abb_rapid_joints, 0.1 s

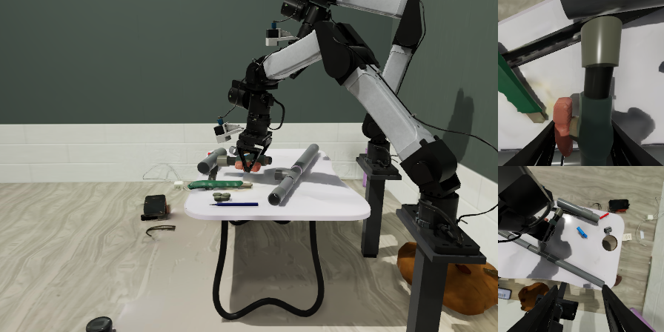R joints -14 75 89 -82 -8 -28, 264 -271 278, 40 5 -91, 25 -97 6, 63. L joints -43 136 115 -61 -3 -29, 365 -103 42, 14 -6 -99, -25 -97 3, 64. Camera 294 938 319, 7 -96 -26, -100 -8 0
T_ROB_R: MoveAbsJ [-14.4,74.7,88.7,-81.6,-8.3,-27.8], vmax, fine, tool0;
T_ROB_R: g_MoveTo 62.9;
T_ROB_L: MoveAbsJ [-43.4,135.6,115.0,-61.3,-2.7,-29.1], vmax, fine, tool0;
T_ROB_L: g_MoveTo 64.4;

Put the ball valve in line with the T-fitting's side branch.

T_ROB_R: g_MoveTo 62.8;
T_ROB_L: MoveAbsJ [-43.8,135.7,113.9,-58.7,-5.1,-30.1], vmax, fine, tool0;
T_ROB_L: g_MoveTo 23.1;
